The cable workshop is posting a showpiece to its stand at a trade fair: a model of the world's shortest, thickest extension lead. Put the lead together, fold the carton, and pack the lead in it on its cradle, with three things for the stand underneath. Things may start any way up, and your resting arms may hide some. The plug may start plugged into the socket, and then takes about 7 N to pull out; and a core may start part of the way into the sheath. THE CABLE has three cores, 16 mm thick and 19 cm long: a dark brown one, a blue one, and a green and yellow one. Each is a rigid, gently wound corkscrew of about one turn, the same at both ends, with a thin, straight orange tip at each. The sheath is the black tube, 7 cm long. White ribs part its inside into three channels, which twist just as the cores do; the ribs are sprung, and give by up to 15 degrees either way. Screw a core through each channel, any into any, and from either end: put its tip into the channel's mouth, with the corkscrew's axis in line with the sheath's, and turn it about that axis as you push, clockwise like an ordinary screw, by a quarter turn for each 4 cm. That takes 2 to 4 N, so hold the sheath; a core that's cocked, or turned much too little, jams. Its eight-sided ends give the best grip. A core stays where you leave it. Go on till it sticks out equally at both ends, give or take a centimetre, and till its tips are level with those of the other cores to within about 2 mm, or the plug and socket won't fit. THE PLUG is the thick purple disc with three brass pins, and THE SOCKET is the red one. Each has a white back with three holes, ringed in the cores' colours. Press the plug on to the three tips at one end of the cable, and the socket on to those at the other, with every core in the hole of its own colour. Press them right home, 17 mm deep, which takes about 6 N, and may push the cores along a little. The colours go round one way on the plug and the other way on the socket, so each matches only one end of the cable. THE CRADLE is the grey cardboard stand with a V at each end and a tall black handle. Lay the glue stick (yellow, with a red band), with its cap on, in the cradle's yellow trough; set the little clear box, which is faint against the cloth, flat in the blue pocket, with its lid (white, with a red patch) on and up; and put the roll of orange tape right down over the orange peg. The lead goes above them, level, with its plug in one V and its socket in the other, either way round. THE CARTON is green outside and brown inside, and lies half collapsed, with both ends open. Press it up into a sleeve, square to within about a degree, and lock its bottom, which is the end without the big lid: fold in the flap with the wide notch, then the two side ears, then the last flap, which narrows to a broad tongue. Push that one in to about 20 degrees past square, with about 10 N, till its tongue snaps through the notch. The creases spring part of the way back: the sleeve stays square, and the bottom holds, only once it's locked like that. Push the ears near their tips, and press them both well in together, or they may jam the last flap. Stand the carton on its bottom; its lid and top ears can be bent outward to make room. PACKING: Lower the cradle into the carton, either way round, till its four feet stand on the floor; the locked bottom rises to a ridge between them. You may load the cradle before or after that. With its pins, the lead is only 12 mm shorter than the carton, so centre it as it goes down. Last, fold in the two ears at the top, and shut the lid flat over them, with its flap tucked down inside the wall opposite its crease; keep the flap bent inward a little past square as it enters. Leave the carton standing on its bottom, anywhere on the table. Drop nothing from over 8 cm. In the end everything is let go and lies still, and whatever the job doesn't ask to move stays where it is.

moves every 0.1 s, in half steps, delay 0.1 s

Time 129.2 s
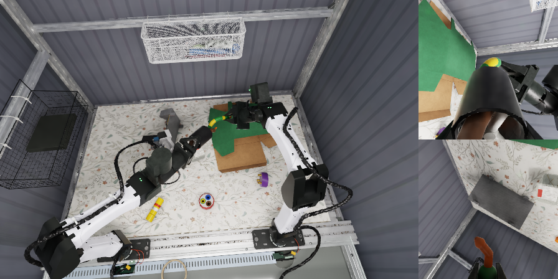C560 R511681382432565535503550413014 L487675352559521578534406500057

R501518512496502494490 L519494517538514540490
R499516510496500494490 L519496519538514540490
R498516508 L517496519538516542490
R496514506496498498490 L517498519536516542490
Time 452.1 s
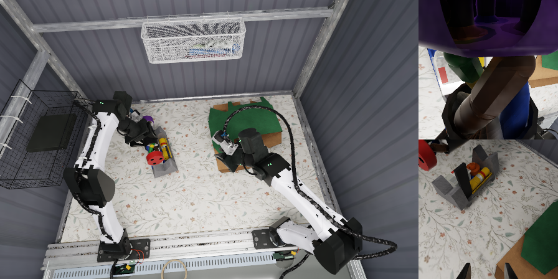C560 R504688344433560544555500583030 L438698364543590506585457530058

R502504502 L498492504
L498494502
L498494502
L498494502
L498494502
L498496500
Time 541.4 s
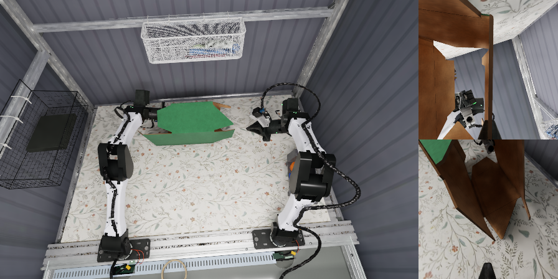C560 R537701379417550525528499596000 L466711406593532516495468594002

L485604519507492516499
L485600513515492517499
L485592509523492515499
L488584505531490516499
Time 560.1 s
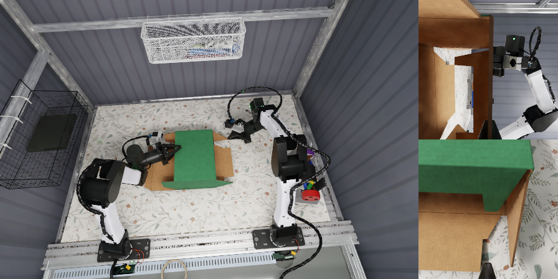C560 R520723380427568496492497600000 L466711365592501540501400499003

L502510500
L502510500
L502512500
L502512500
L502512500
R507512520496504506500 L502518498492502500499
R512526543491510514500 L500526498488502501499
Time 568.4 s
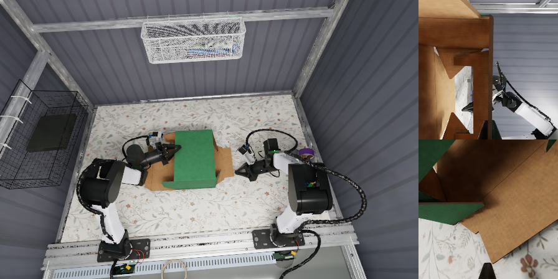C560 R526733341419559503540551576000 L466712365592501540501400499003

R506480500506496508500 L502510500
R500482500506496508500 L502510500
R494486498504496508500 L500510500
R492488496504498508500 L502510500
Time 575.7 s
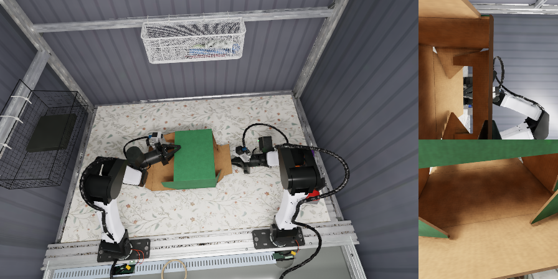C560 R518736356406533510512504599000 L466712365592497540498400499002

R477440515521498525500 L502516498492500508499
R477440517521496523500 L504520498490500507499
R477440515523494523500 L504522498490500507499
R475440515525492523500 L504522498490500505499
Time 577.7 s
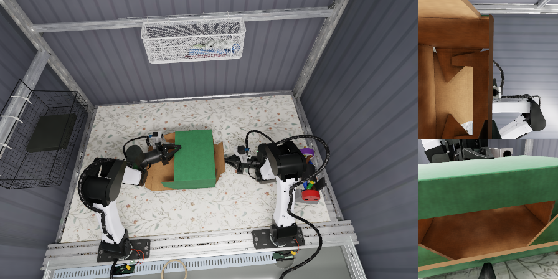C560 R510731356401506511512507599000 L466712365592500540500400499002

R505480518518506501500 L502508500
R505480516516506501500 L502508500
R503480516516506501500 L502508500
R503480516516506501500 L502508500
R501480516516506501500 L502508500
R501480516516506501500 L502508500
R501480516516506501500 L502508500
R503480516516506501500 L502508500
R503480516516506501500 L502508500
R503480516516506501500 L502508500
R501480514516506501500 L502508500
R501480514516506501500 L502508500
R501482514516504501500 L502508500
R493478512516502501500 L506514496492502504499
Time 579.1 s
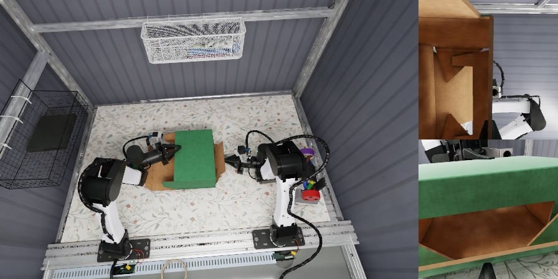C560 R510731356401506511512506599000 L466712365592500540500400499002

R483472509516500503500 L510520495490506503499
R470468506516500503500 L513520491490508503499
R458462504516498503500 L517522489490508503499
R448460501516498503500 L519522485488510503499
R442460499514496503500 L521522483488512503499
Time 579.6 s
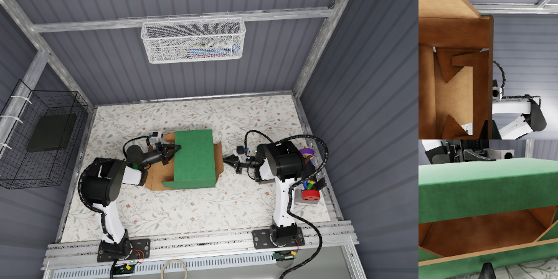C560 R507730356401505510510505599000 L466712365592500540500400499002

R440458499514496503500 L527524479488514503499
R438460497514496503500 L531524474486518503499
R438462491514492505500 L538526468486520503499
R439464489514492505500 L542528462486524503499
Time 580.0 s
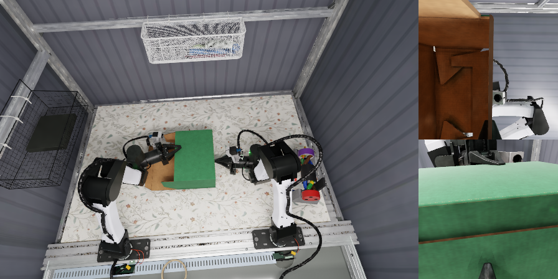C560 R501729355401506508509504600000 L466712365592500539500400499002

R433464486514490505500 L546528458484524503499
R425464484516488505500 L548530456484526505499
R433464484516488507500 L550530457484526505499
R441464485516488507500 L548530458484526503499
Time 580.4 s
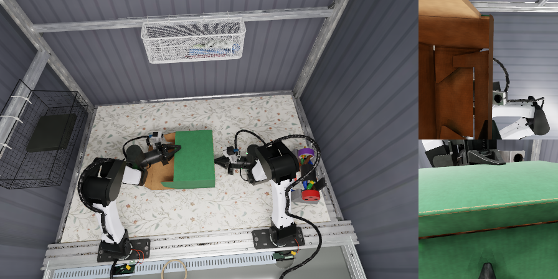C560 R497729354400506508508504600000 L466712365592500539500400499002

R455466486514490507500 L548530458484524503499
R468474490510494505500 L546530458484524503499
R492480508506502502500 L531526474486516503499
R509484518504508502500 L519524485488508503499
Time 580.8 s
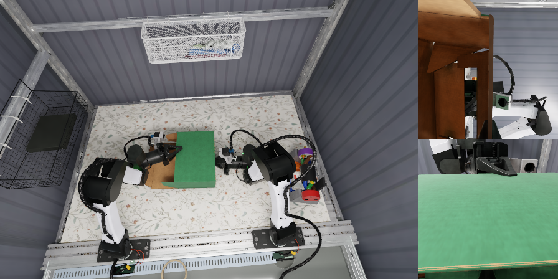C560 R494727353400504504504500600000 L468712364593500537500400499002

R525484527504512500500 L508522494488504503499
R538486536502516500500 L498520504490498503499
R544488536502518500500 L493510510494496502499
R544488532502518500500 L489502513498492502499
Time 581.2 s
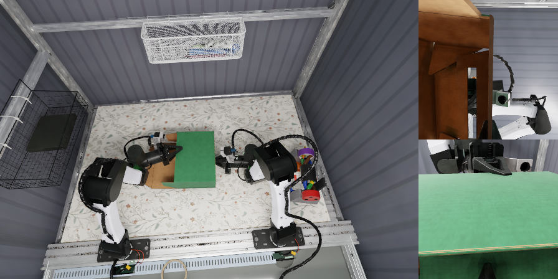C560 R498727355400504508508501600000 L468712364593500537500400499002

R537488522504512500500 L489502513498494502499
R531486516504508500500 L491502512498494502499
R535484512506506500500 L493502510
R538484510506504500500 L495502510
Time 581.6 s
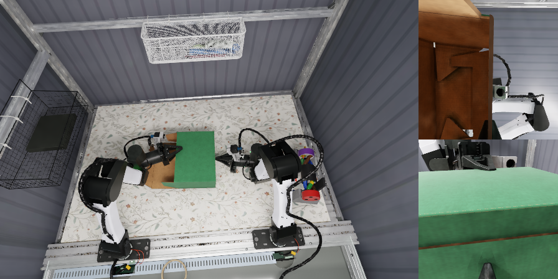C560 R504728357401504511512503599000 L468712364593500537500400499002

R532482510506504500500 L495502510
R528482509508502500500 L495502510
R524482507508502500500 L493502510
R524482507508502500500 L493502510
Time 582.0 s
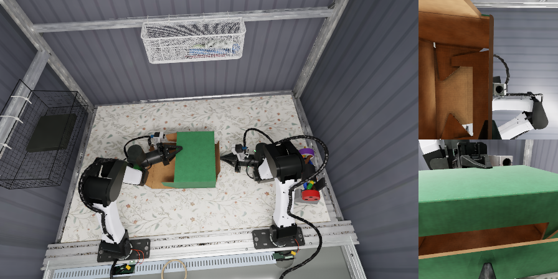C560 R508728357401504512512503599000 L468712364593500537500400499002

R524482507508504500500 L493502510
R520482507508504500500 L495502510
R520482507508504500500 L495502510
R520482509508502498500 L495502510
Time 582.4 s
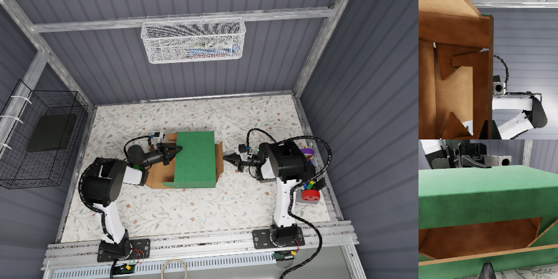C560 R511728358401504512512503599000 L468712364593500537500400499002

R520482509506504498500 L495502510
R516482509506504498500 L495502510
R510486509506504500500 L495502510
R506488506504504500500 L495502510
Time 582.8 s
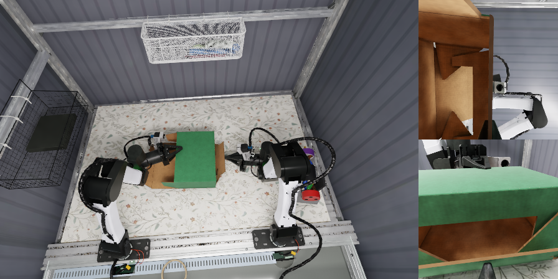C560 R513727358401504512512502599000 L468712364593500537500400499002

R504488508506504500500 L495502510
R504488508506504500500 L495502510
R504488508506504500500 L495502510
R504488508506504500500 L495502510
R504488508506504500500 L495502510
R504488508506504500500 L495502510
R504488508506504500500 L495502510
R504490506 L495502510
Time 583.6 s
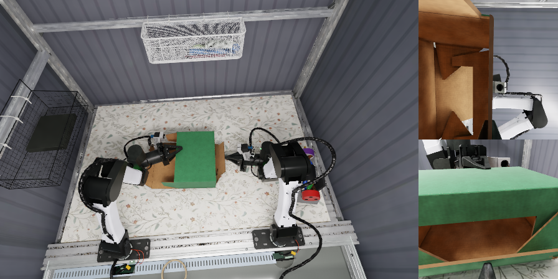C560 R513727358401504512512501599000 L468712364593500537500400499002

R502490506 L495502510
R502492504 L495502510
R500492504 L495502510
R500492504 L495502510
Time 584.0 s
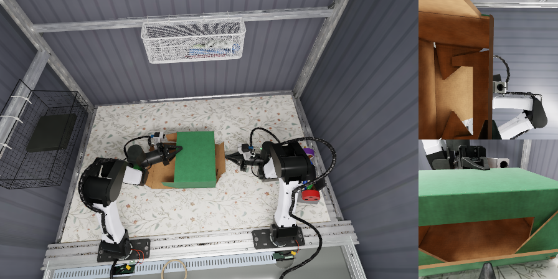C560 R514726358401504512512500599000 L468712364593500537500400499002

R500492504 L495502510
R500492504 L495502510
R500492504 L495502510
R500494504 L495502510
R500496504 L495502510
R500498504 L495502510
L495502510
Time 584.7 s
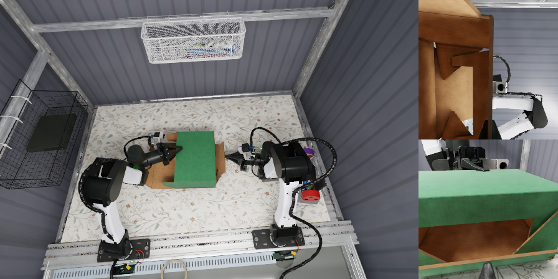C560 R514726359401504513513500599000 L468712364593500537500400499003

L495502510
L495502510
L495502510
L495502510
L495502510
L494526504486496503499
L494552500474496505499
L494564496468496506499
L492576494464496508499
L492578498462494506499
L492580500462494506499
L492580504462494506499
L492580508462494506499
L491580510462494506499
L491580512462494506499
L494568506468496504499
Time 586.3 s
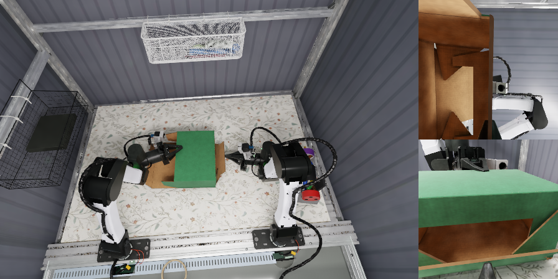C560 R514726359401504514514499599000 L468712365593500536501400499003

L498556500474500505499
L498540500480500503499
L498526504488500501499
L498526504488500501499
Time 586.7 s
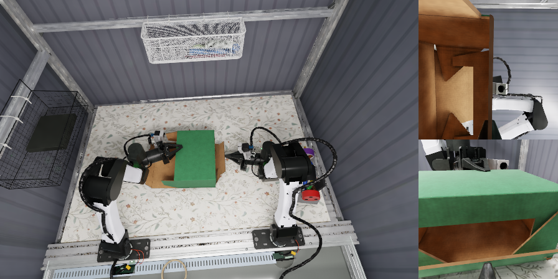C560 R514726359401504514514499599000 L468712366593500536501400499003

L498528502488500501499
L498528502488498501499
L498528502488498501499
L500528502488498501499
L498528502488498501499
L498528502488498501499
L498528504488498501499
L498528504488498501499
L498528504488498501499
L498526504488498501499
L498528504488498501499
L498528504488498501499
L496540500482498503499
L496552498476498503499
L496564496470498504499
L496576492464498506499
L494574502464496506499
L489574511466492506499
L491574514466492506499
L491574514466492504499
L496564508470496504499
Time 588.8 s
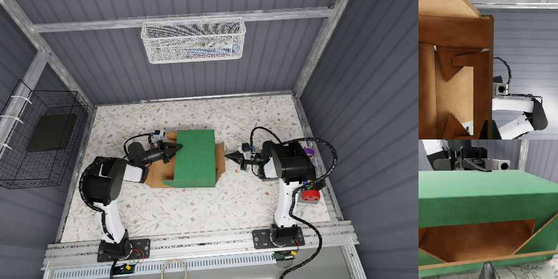C560 R514726359401504514514499599000 L468712367593500536501400499003

L498552502476498503499
L498540502482498503499
L498526504488498501499
L498528504488498501499
L498528504488498501499
L498528504488498501499
L498528504488498501499
L498528504488498501499
L498528504488498501499
L498528504488498501499
L498528504488498501499
L498528504488498501499
L498528504488498501499
L498528504488498501499
L498528504488498501499
L498528504488498501499
R504514506498504500500 L498528506488498501499
R507530516498510500500 L498528508488498501499
R500528530498510500500 L498528508488498501499
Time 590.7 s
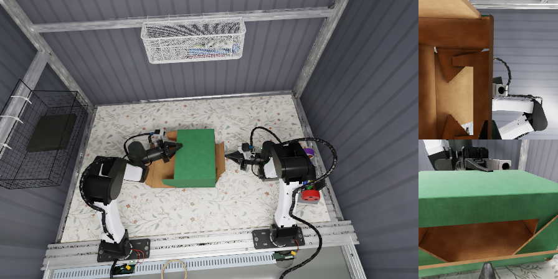C560 R514726359401504514514499599000 L468712367593500536501400499003

R494524544498508500500 L498528508488498501499
R482508539500508500500 L500528504488500501499
R474500529500508500500 L504526502488500501499
R465500514498506500500 L506526496488502501499
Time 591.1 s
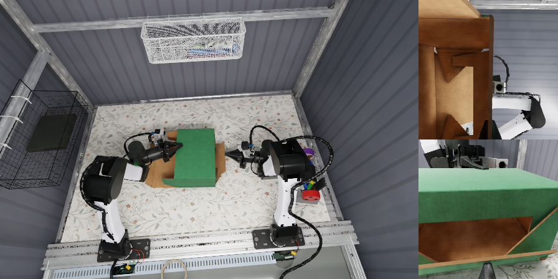C560 R513727363401503515515499599000 L468712368593500536501400499003

R457494510 L508528492488504501499
R452492507500502500500 L508528492488504501499
R454488506 L511528491486506501499
R462488508 L511530489486506501499
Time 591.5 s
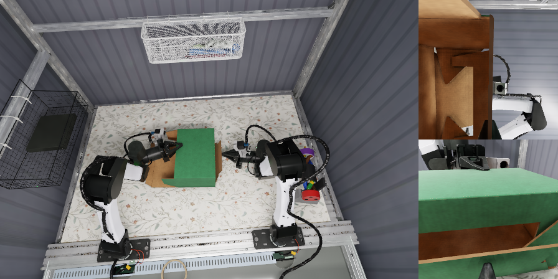C560 R508727362401504513513500599000 L468712368593500536501400499003

R466488506502504500500 L513530489486506501499
R468488506 L515530487486506501499
R468488504504502500500 L515530487486508501499
R468488504 L515530485486508501499
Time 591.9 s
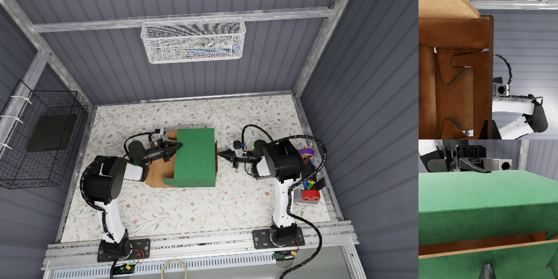C560 R505726362401504514514501599000 L468712368593500536501400499003

R468488502 L517530485486508501499
R468488502504498500500 L519530483486510501499
R470488500 L519530483486510501499
R476490503 L519530483486510501499
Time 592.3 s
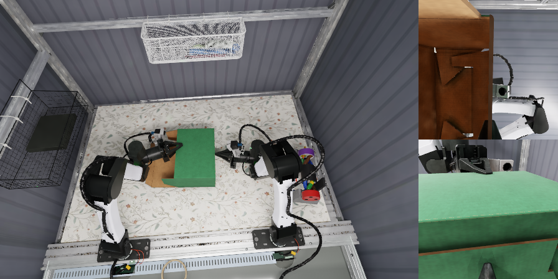C560 R502726362401504513513500599000 L468712368593500536501400499003

R480490501 L519532483486510501499
R480490503 L519530483486508501499
R480490503 L519530483486508501499
R480490501 L519530483486508501499
R480490501 L519530481486508501499
R480490503 L519532481486508501499
R480490503 L519532481486508501499
R480490503 L519530483486508501499
R480490503 L519530483486508501499
R480490501 L519530483486508501499
R480490503 L519530481486508501499
R480490503 L519530481486508501499
R480490503 L519530481486508501499
R482490503 L519530483486508501499
R470486498 L521532479486510501499
R460484496504496502500 L525532475484512501499
R450484491506494502500 L530534472484514501499
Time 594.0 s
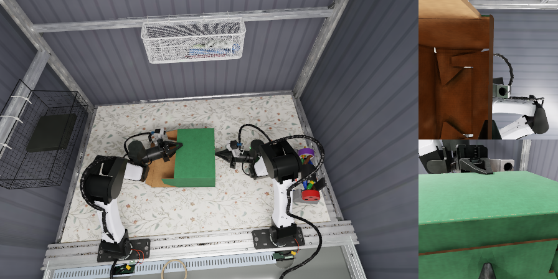C560 R502726362401504513514501599000 L468712368593500536501400499003

R445484487506492502500 L534534468484516503499
R439484483508490502500 L538536464482520503499
R437484481508488502500 L542536462482522503499
R443486479508488502500 L544538460482522503499
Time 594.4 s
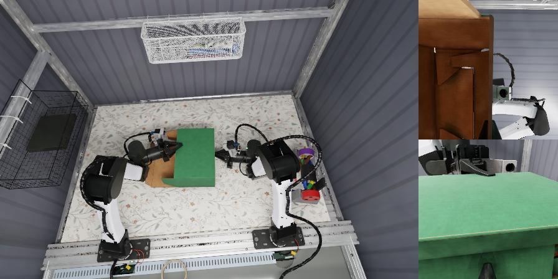C560 R496725361401504510510500599000 L468712368593500536501400499003

R461492484504492502500 L546538458482524503499
R471494488504494502500 L546538458482524503499
R471492486504494502500 L546538460482524503499
R473492489504494502500 L546538460482524503499
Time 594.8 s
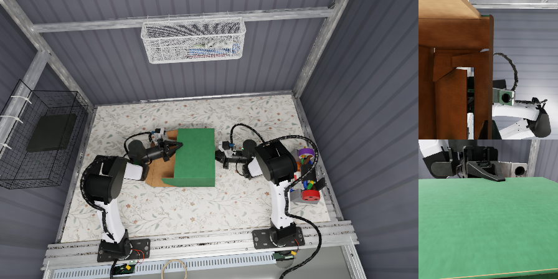C560 R494725360401504509509500600000 L468712369594500535501400499003

R475492489506494502500 L546538460482522503499
R478492491506494502500 L542538458482522503499
R482492493506496502500 L540538456482520503499
R492492500504498502500 L532536462482516501499
R502492506504502502500 L526534467484512501499
R511494511504504502500 L521534473484510501499
R517494515504506502500 L517532477484508501499
R523494517504508502500 L515532481486506501499
R525494517504508500500 L511530483486504501499
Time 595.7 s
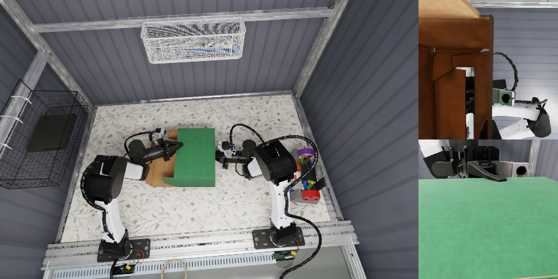C560 R494725360401504509509500600000 L468712369594500535501400499003

R523494515504508500500 L511530483486504501499
R525496517502510500500 L507530486486502501499
R525496519502512500500 L505530488486502501499
R527498519502512500500 L503528490488500501499
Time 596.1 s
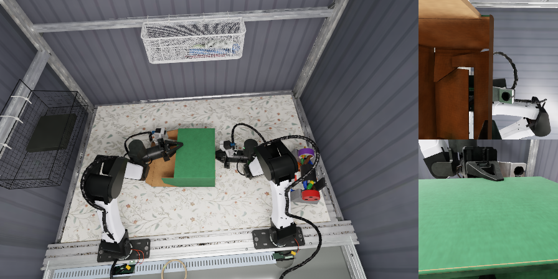C560 R496725361401504510510500600000 L468712369594500535501400499003

R525498517502512500500 L500528492488500501499
R519500515502512500500 L501528490488500501499
R515500511502510500500 L503528490488500501499
R512500509502508500500 L503528490488500501499
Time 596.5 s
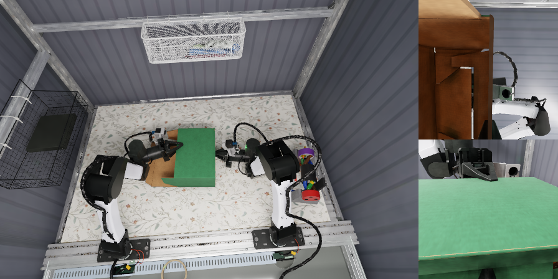C560 R498724362401504512512500599000 L468712369594500535501400499003

R512502509502508500500 L503528490488500501499
R512502509502508500500 L501528490488500501499
R512500509502508500500 L500528492488500501499
R512502509502508500500 L503528490488500501499
R512502509502508500500 L503528490488500501499
R512500509502508500500 L503528490488500501499
R511500511502508500500 L500528492488500501499
R511500511502508500500 L501528490488500501499
R512500509502508500500 L503528490488500501499
R512502509502508500500 L503528490488500501499
R520506507500512500500 L496524496490496501499
R530510506500514500500 L490520501490494501499
R540510506500514500500 L492516502494494500499
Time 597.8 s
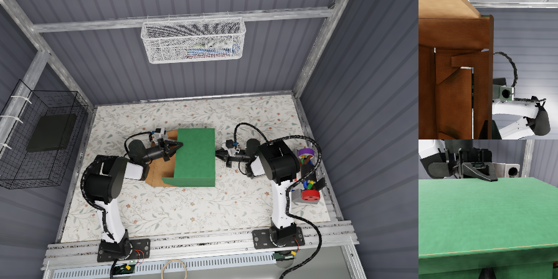C560 R499725362401504513513499599000 L468712369594500535501400499003

R546508508500512498500 L492510502496494500499
R554506509500508498500 L496510500496496500499
R558504505500506498500 L496510500496496500499
R548504503 L496510500496496500499
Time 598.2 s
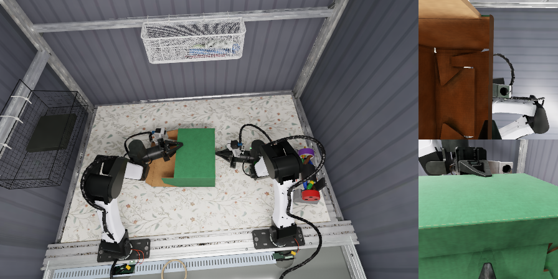C560 R505725363401504516516499599000 L468712369594500535501400499003

R542506500 L496510500496496500499
R536506498 L496510500496496500499
R538508500 L496510500496496500499
R538508500 L496510500496496500499
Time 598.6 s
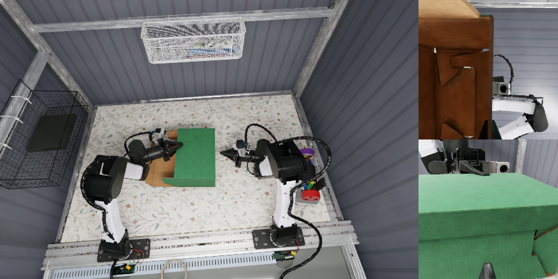C560 R510725363401504515515499599000 L468712369594500535501400499003

R528508501 L496510500496496500499
R526508499 L496510500496496500499
R526506499 L496510500496496500499
R530506502 L496510500496496500499
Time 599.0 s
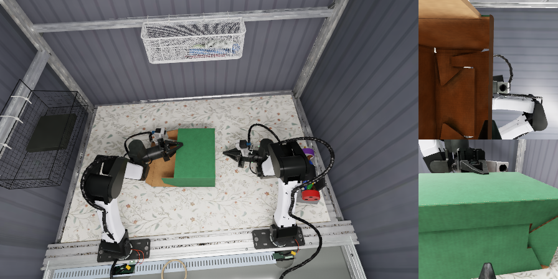C560 R512725362401504515515499599000 L468712369594500535501400499003

R528508501498506500500 L496510500496496500499
R524508501498506500500 L496510500496496500499
R520510501498506500500 L496510500496496500499
R518508501 L496510500496496500499
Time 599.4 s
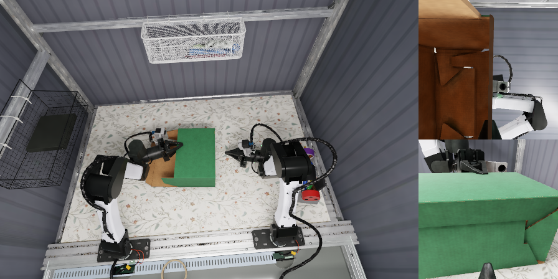C560 R514724363401503515515499599000 L468712369594500535501400499003

R516508501498506498500 L496510500496496500499
R514510501498506498500 L496510500496496500499
R514510503498506498500 L496510500496496500499
R514510503496506500500 L496510500496496500499
